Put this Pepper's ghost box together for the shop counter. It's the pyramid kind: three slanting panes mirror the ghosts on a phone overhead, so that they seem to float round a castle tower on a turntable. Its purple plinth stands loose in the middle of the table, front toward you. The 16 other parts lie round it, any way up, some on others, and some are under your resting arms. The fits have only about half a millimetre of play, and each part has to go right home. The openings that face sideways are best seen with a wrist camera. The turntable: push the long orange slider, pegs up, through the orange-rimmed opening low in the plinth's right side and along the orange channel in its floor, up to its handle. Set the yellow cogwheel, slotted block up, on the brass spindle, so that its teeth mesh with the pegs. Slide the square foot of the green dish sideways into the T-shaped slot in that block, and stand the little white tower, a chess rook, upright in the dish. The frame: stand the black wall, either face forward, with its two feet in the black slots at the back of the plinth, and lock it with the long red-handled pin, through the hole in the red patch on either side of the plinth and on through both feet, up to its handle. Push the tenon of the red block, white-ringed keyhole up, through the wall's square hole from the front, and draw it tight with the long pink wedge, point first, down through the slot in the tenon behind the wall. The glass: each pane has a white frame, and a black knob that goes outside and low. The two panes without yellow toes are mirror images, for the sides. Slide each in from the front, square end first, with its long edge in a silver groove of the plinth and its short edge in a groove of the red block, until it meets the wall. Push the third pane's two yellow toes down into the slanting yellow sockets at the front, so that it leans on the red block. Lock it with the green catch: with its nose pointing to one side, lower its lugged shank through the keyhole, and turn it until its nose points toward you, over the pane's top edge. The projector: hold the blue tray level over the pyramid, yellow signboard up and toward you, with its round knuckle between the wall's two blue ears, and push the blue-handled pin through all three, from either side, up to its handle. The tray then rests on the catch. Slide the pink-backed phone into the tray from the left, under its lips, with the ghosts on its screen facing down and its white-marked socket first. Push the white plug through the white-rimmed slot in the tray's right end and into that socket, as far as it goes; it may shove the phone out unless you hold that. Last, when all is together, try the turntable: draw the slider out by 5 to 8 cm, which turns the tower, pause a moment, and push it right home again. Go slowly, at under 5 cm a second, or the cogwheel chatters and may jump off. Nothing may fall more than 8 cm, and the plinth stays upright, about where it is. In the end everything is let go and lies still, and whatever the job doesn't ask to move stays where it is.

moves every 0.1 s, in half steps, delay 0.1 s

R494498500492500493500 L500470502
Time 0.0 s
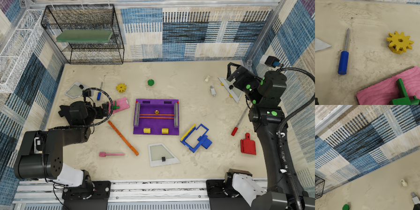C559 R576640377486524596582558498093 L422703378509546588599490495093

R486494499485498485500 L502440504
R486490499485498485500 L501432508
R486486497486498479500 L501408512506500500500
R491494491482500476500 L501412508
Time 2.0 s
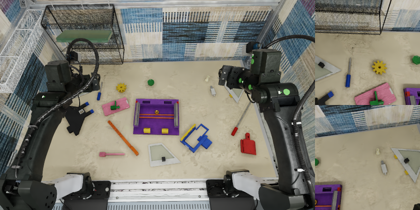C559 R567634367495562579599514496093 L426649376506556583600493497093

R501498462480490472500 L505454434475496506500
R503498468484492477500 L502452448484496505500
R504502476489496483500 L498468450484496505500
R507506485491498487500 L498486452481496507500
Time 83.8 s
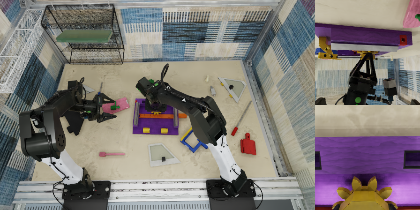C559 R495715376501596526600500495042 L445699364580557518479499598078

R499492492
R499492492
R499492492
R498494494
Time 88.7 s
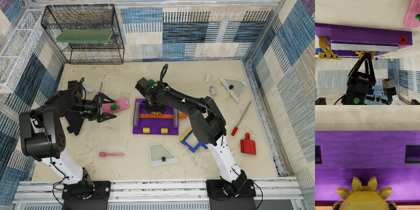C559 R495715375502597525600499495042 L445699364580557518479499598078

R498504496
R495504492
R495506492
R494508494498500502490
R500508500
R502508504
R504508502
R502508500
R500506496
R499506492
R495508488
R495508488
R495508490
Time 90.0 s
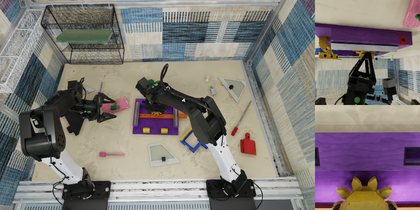C559 R496716375502597525600499495042 L445699364580557518479499598078

R495510492
R500508494
R504508498
R504512498
R500516498
R496520496500500502490
R496524498
R498522498
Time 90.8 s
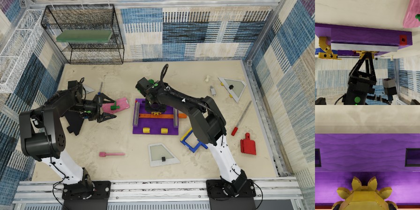C559 R495716375501597526600500495042 L445699364580557518479499598078

R498522498
R498520498
R498520498
R498520498
R498520498
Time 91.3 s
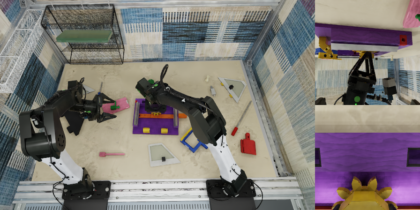C559 R495716375501597526600500496042 L445699364580557518479499598078

R500516500
R500510500
hold
hold
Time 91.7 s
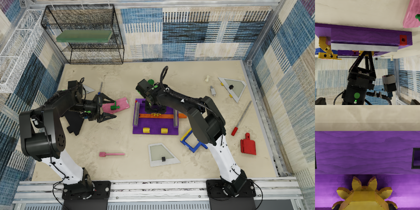C559 R495718375501597525600500496042 L445699364580557518479499598078

R500502500500502500518
R500502500500502500518
R500502500500500500516
hold
R502500496
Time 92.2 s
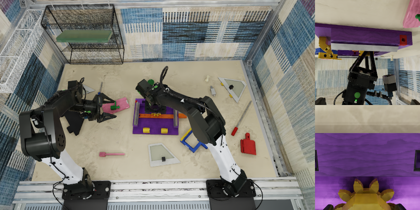C559 R495719375500597526600501496058 L445699364580557518479499598078

R502500496
R501476488
R498452480
R495430488504496500500
R492406499510494505500
R479408536525488510500
R471412566537484515500
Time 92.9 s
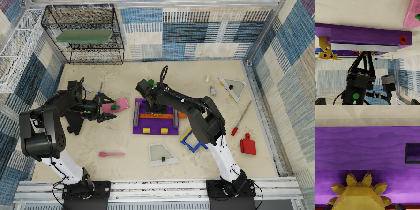C559 R496718374503597524600498495058 L445699364580557518479499598078

R473422564537486515500
R470426580543484515500
R469430590547482514500
R474436602553482512506
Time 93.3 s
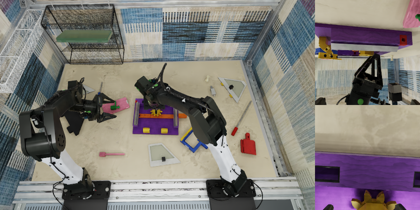C559 R492714382497593537600502503058 L445699364580557518479499598078

R476442606557482513506
R479448583545486510500
R480452575544488507500
R478452571544490507500
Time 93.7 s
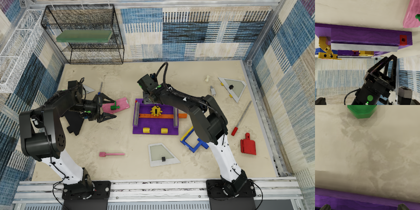C559 R491712393492584554599503510063 L445699364580557518479499598078

R483466565540490507500
R488470553534492507500
R490470549532494506500
R492474546528496504500
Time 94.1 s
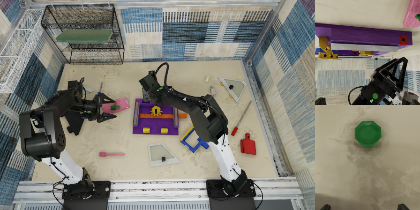C559 R490711400488575565599503515063 L445699364580557518479499598078

R493476540526496504500
R493476538524496502500
R495480536524496502500
R495480536522496502500
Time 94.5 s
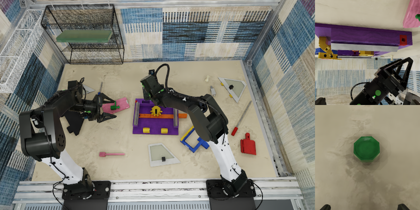C559 R490711404487569571599502516063 L445699364580557518479499598078

R495480532520498504500
R496478526516498503500
R494478520514498503500
R493478515510498503500
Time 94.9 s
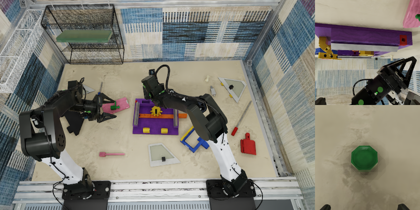C559 R490711407487565575599501517063 L445699364580557518479499598078

R493480511508498503500
R495482510508498503500
R495482512508498503500
R495484510506498502500
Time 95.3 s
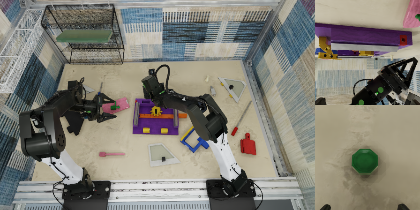C559 R490710407486564576598501517063 L445699364580557518479499598078

R498488506
R498490504
R498492502
R498492502
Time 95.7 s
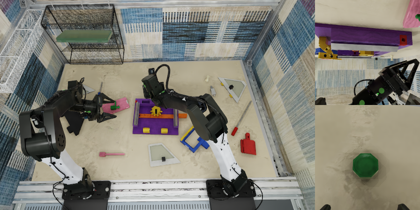C559 R489709408485562577598501518063 L445699364580557518479499598078

R498494502
R498494502
R498494502
R498494502
R498494500
R498494500
R498494500
R498494500
R498494500
R492510523
R487524543
R489532541
R495556534
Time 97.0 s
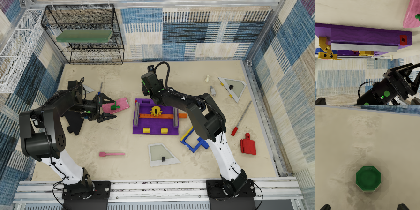C559 R488707413484559579598503517063 L445699364580557518479499598078

R498562524492498495500
R492552525494496498500
R494544520494496498500
R495540516494498496500
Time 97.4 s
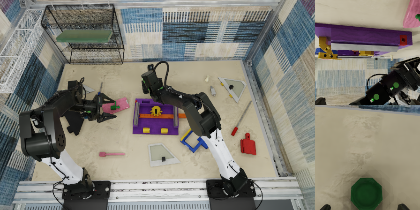C559 R487712418485559579599503517063 L445699364580557518479499598078

R495538512494498496500
R495540508494498496500
R500542504494498496500
R502542504492498495500
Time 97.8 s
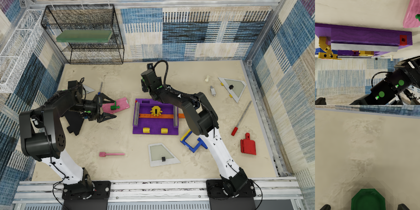C559 R486714421484559579599503517063 L445699364580557518479499598078

R501542508492498495500
R499538508494498496500
R500536502494496496500
R500536494492496495500
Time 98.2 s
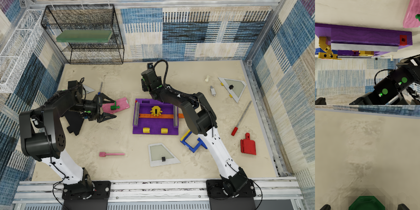C559 R486715424485559580599503517063 L445699364580557518479499598078

R501532492492496495500
R501532492494498496500
R500532494494498496500
R502530494494498496500
